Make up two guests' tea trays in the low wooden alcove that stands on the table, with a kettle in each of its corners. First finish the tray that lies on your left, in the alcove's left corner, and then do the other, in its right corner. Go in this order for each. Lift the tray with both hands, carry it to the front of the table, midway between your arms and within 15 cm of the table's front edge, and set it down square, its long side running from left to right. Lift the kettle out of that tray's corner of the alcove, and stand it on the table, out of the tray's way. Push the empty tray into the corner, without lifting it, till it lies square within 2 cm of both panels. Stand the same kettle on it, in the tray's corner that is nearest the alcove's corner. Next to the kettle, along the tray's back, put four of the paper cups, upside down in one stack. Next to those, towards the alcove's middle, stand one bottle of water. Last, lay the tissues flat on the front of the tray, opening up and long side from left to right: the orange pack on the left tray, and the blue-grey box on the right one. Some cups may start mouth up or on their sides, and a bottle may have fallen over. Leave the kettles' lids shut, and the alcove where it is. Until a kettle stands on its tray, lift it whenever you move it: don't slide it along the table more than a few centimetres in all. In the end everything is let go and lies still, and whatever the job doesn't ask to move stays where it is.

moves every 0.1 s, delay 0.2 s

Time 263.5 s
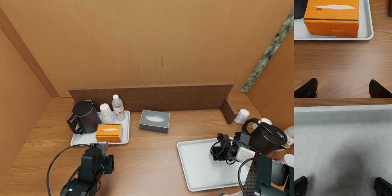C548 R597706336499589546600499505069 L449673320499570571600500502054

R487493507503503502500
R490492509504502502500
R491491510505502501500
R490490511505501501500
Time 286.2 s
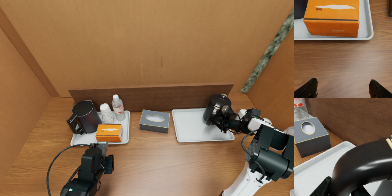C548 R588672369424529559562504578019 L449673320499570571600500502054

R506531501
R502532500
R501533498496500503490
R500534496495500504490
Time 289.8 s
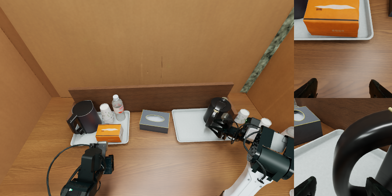C548 R592683368432529568571500571051 L449673320499570571600500502054

R502488498499509501500
R501489498499509501500
R501489499499509501500
R499490499499510501500
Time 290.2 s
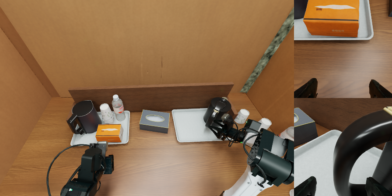C548 R592682367438528573576500565051 L449673320499570571600500502054

R498489500499510501500
R497490499498511501500
R497490500499512501500
R499490500499514500500
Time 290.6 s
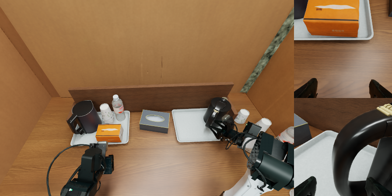C548 R592682367445528579582500557051 L449673320499570571600500502054

R501491500499516501500
R501491500499519501500
R502492500499521501500
R502492501498524501500
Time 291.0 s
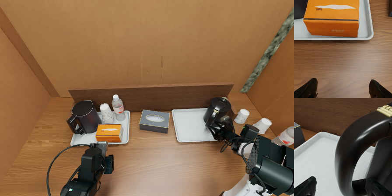C548 R591681366457528586589500545051 L449673320499570571600500502054

R504492502499527501500
R506492502500529500500
R508493502500531501500
R510493503500532501500
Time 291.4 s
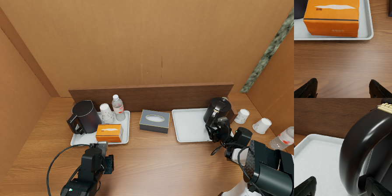C548 R588681365475530592597501525051 L449673320499570571600500502054

R512491504501533500500
R513491504502533499500
R515491504502534499500
R516492508502534499500
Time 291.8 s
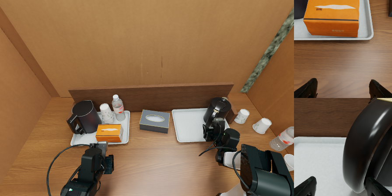C548 R586683366499533594600502500051 L449673320499570571600500502054

R517493511502533499500
R518492511502526499500
R518491511503527499500
R515490510503528498500
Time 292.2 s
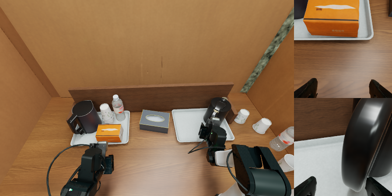C548 R587685368523535591597501475051 L449673320499570571600500502054

R511491511503530498500
R513489510504531498500
R517487507505528498500
R519486503506523498500
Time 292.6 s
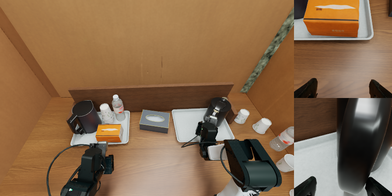C548 R588687371544537582588497453051 L449673320499570571600500502054

R519487502506519498500
R513488503505513498500
R507488504504509499500
R504488504504506499500
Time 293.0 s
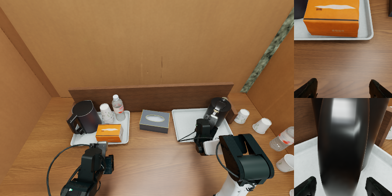C548 R592686371558536574579497439051 L449673320499570571600500502054

R502487505504504499500
R500488506504503499500
R500488506504502499500
R500490505503502499500
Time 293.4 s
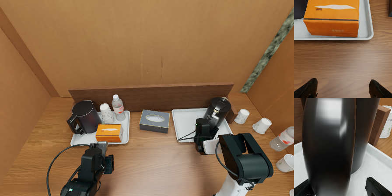C548 R593686370561535571576497436051 L449673320499570571600500502054

R501494502
R500496502
hold
hold
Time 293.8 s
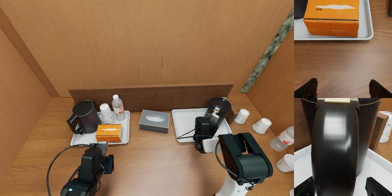C548 R593684372563533571575498434051 L449673320499570571600500502054

hold
hold
R499500500500499500463
R499500500500499500463
R500500500500499500482
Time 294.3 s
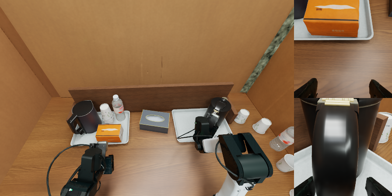C548 R593683372563532571575498434042 L449673320499570571600500502054

R500500500500500500488
R500500500500500500488
R500500500500500500488
R504501495499498500490
R508501491499497499490
R507499490500493499490
R508496489500491499490
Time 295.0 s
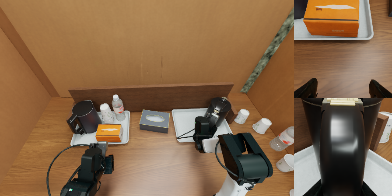C548 R593683372562532571575499434027 L449673320499570571600500502054

R510496488499488499490
R511497488499486499490
R511497488500484499490
R510498489500482499490
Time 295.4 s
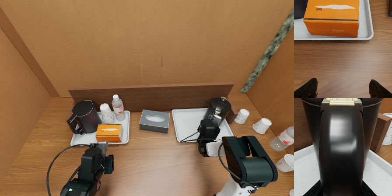C548 R596683370554532578582500443027 L449673320499570571600500502054

R509498490500479498490
R509498490500477498490
R509498491499476498490
R508498492499476499490
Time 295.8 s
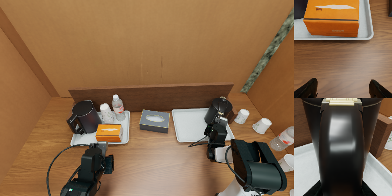C548 R601683367539532586591500459027 L449673320499570571600500502054

R510497497500475499490
R510497501500475499490
R509500502500474499490
R509505502499474500490
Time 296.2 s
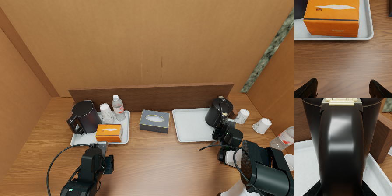C548 R607683365521533592598500478027 L449673320499570571600500502054

R508504502500474500490
R507504500500474500490
R506503500500475501490
R505503499501476501490
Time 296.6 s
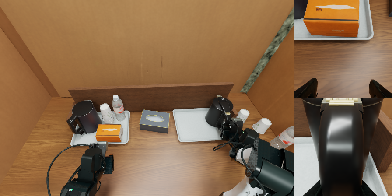C548 R612683366502533594600500498027 L449673320499570571600500502054

R503504499501478501490
R502504499501479501490
R501503499501481501490
R499504499502482502490
